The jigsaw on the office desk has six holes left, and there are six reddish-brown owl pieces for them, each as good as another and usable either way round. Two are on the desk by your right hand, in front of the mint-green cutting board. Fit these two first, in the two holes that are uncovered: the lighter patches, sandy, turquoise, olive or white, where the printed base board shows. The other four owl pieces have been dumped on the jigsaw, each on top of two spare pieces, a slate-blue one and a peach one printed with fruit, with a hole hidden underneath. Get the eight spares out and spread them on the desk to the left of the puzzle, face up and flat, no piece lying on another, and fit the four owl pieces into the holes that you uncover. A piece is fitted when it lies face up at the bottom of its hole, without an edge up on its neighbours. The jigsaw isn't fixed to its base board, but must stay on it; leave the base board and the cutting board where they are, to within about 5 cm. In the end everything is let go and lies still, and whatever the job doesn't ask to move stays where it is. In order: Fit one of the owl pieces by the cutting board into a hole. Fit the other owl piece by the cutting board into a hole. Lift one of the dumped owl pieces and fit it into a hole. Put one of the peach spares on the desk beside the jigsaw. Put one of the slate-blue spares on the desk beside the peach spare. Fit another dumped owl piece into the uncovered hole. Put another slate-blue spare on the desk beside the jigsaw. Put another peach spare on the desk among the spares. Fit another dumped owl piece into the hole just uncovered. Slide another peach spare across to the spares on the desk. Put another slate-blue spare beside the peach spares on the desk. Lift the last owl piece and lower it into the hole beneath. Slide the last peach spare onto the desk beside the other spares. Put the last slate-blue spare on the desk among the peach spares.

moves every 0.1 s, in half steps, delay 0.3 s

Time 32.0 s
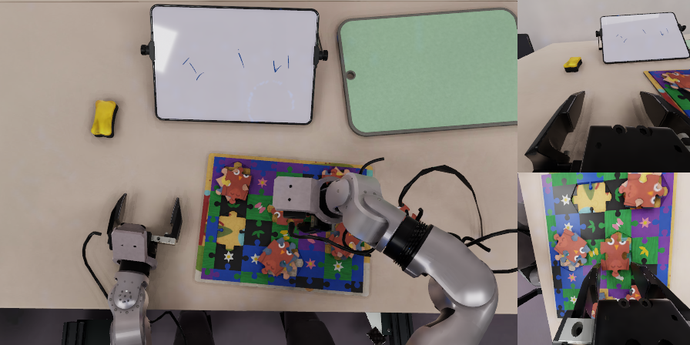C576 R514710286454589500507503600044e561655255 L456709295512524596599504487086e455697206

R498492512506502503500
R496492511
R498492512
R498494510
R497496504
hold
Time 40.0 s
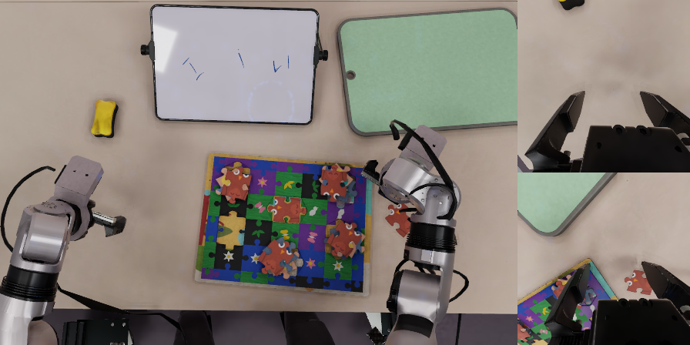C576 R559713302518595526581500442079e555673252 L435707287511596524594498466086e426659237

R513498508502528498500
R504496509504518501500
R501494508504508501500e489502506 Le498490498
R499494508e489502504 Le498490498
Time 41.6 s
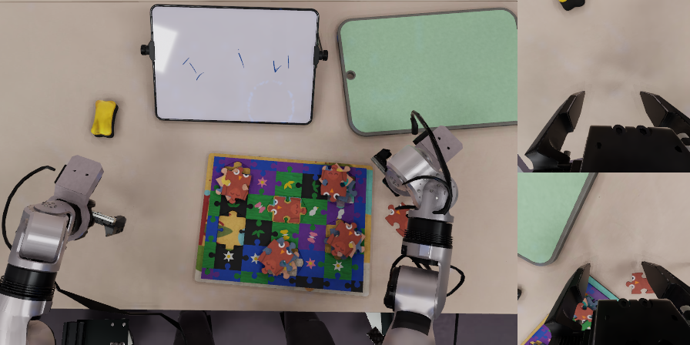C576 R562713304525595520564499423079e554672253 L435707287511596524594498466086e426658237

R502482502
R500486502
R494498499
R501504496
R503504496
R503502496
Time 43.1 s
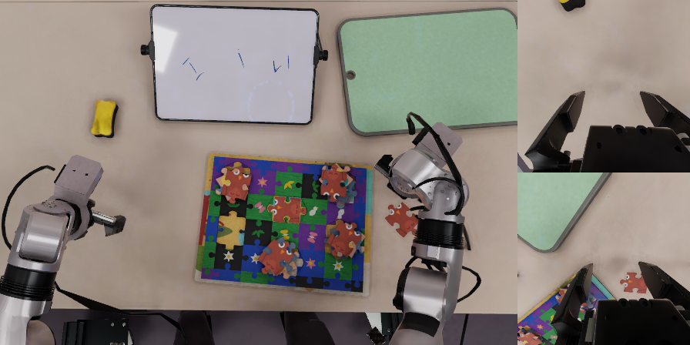C576 R562711303520595524577499437067e557670253 L435707287511596524594498466086e426658237

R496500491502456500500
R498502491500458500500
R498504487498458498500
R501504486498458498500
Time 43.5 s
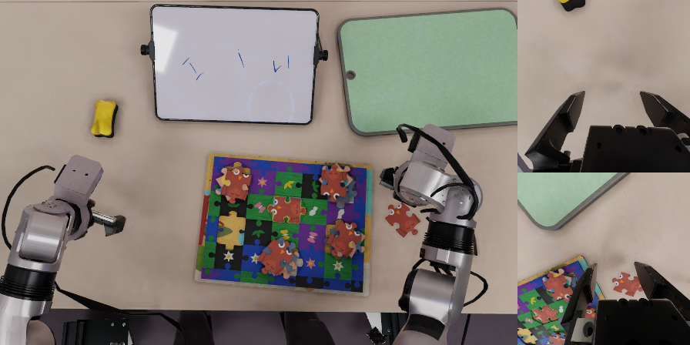C576 R562710301512595529591501459056e559670252 L435707287511596524594498466086e426658237

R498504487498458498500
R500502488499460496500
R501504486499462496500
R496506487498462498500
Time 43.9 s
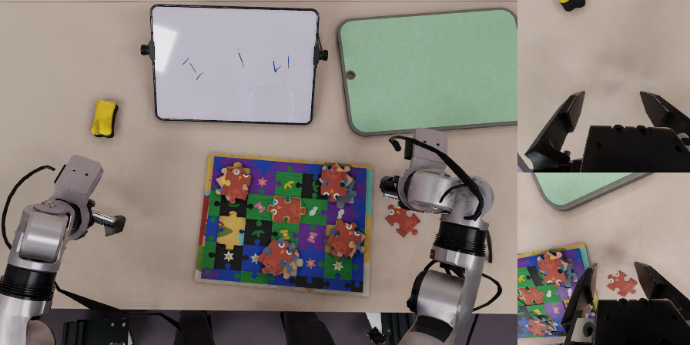C576 R561711299504595532598502482056e562667251 L435707287511596524594498466086e426658237

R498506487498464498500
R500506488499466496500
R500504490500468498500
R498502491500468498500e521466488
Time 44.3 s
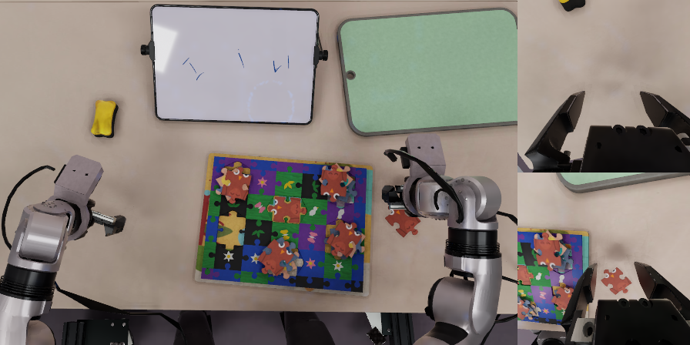C576 R560711297497595532600502505056e566663249 L435707287511596524594498466086e426658237

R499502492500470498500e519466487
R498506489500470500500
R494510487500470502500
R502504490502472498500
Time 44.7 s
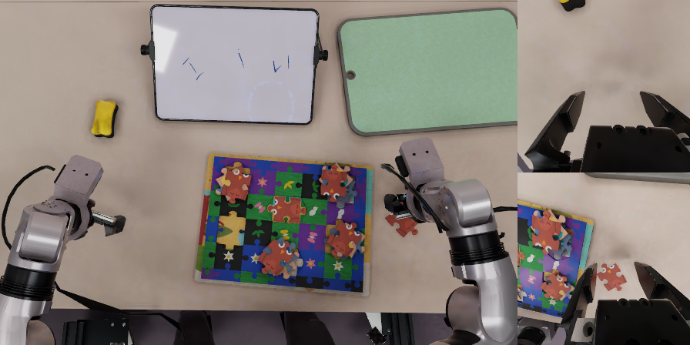C576 R561711295492595531597501523056e570659247 L435707287511596524594498466086e426658237

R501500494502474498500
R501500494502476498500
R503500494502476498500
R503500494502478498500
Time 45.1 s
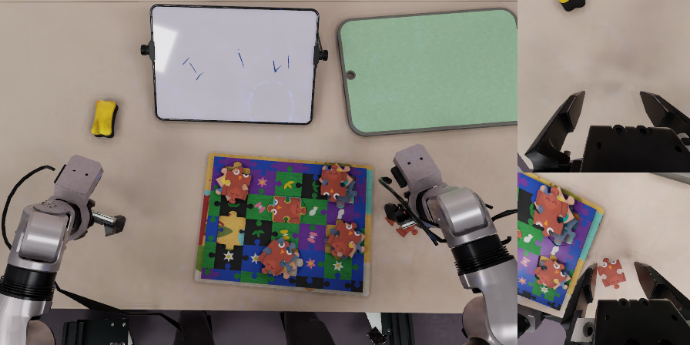C576 R560712292486595528592502540056e572655244 L435707287511596524594498466086e426658237

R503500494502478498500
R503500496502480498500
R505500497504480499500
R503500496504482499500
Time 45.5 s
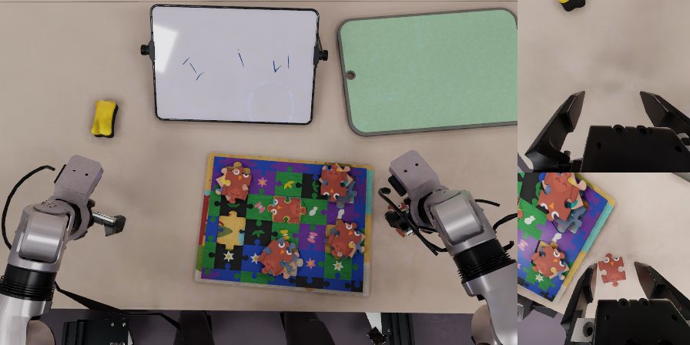C576 R559712290482595525585503552056e573653243 L435707287511596524594498466086e426658237

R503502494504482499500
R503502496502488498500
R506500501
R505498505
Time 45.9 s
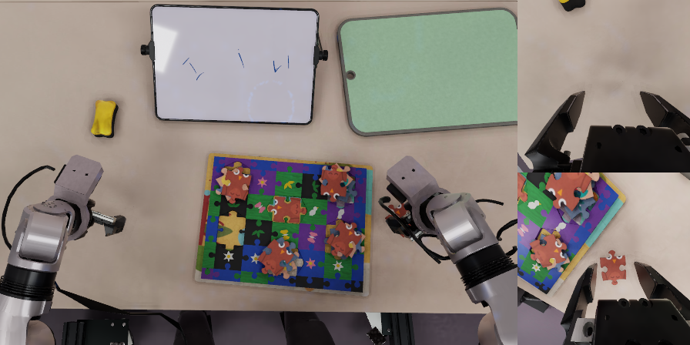C576 R559713288478595524578502562056e574652241 L435707287511596524594498466086e426658237

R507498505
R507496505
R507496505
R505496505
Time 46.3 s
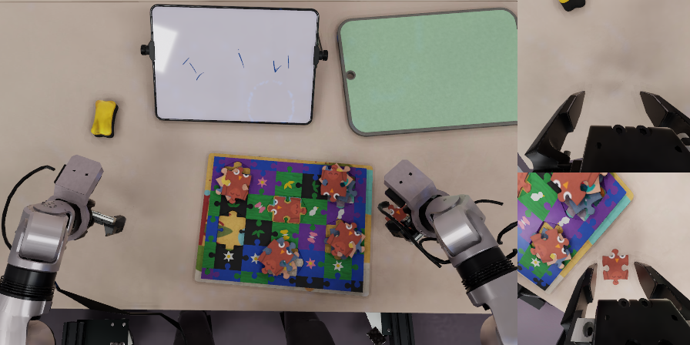C576 R559713287477595523576502565056e575652241 L435707287511596524594498466086e426658237

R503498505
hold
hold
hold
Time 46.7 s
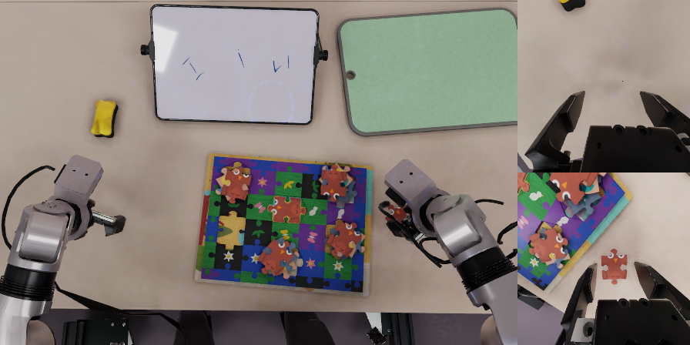C576 R559713288478595523575501566056e575652241 L435707287511596524594498466086e426658237

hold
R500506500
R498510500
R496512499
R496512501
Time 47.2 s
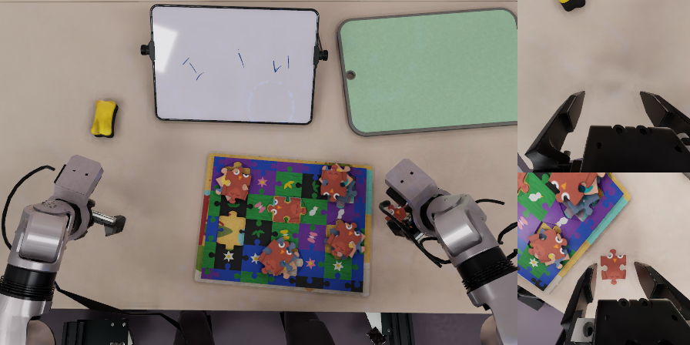C576 R559713288478595524576501565056e575652241 L435707287511596524594498466086e426658237

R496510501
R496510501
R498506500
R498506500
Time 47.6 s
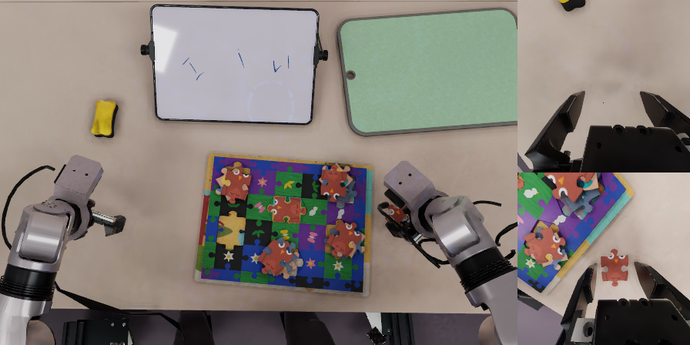C576 R559715288478595523576501565056e575653241 L435707287511596524594498466086e426658237

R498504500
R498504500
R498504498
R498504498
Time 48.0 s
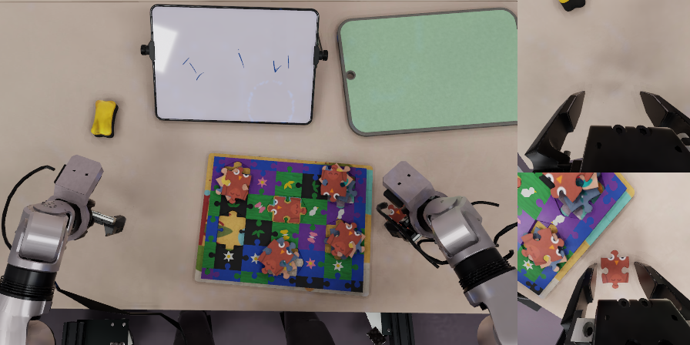C576 R559716288478595524576501565056e575653241 L435707287511596524594498466086e426658237

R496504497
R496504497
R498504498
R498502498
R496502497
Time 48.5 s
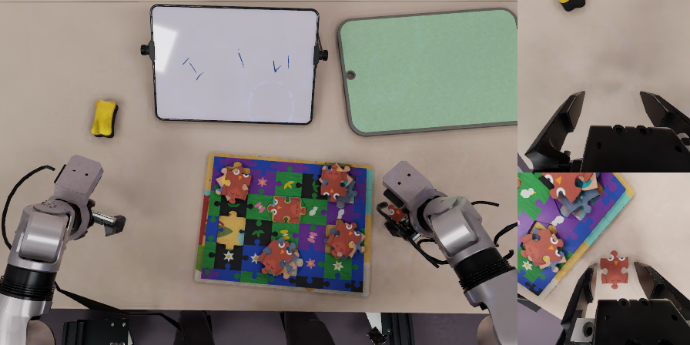C576 R559716288478594524576501565056e575653241 L435707287511596524594498466086e426658237

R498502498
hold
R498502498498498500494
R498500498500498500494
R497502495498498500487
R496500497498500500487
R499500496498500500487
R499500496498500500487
